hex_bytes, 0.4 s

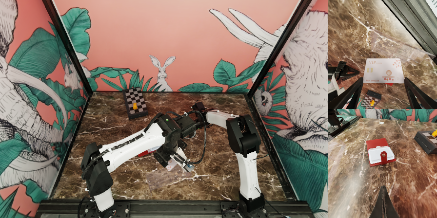R 88 829 501, -83 54 -16, -19 1 98, 0. L 44 696 304, 9 100 2, -73 8 -68, 84. Camera 878, 1 77 64, 100 -2 0

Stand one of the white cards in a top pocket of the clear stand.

8027FE800800800800FFF9DE7927D0804611AE61EF
